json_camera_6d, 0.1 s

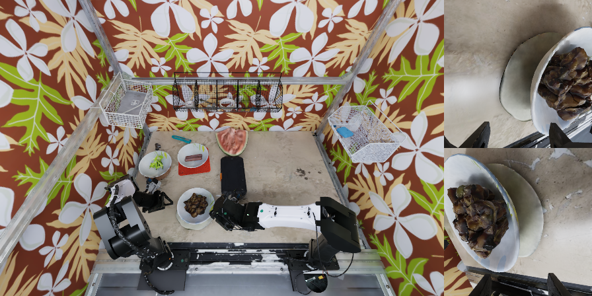R -28 301 795, -52 29 80, 70 68 21, 50. L -255 262 834, 58 40 71, 80 -46 -39, 50. Camera 904, -1 -63 -78
{"right": {"position": [-0.028, 0.301, 0.795], "rotation": [0.490, -0.671, 0.556, 0.698, 0.684, 0.210], "gripper": 0.050}, "left": {"position": [-0.255, 0.262, 0.834], "rotation": [-0.171, -0.792, 0.586, 0.798, -0.460, -0.390], "gripper": 0.050}}

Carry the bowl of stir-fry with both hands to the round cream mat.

{"right": {"position": [-0.023, 0.293, 0.784], "rotation": [0.504, -0.675, 0.539, 0.685, 0.692, 0.226], "gripper": 0.050}, "left": {"position": [-0.250, 0.264, 0.810], "rotation": [-0.171, -0.759, 0.629, 0.761, -0.507, -0.405], "gripper": 0.050}}
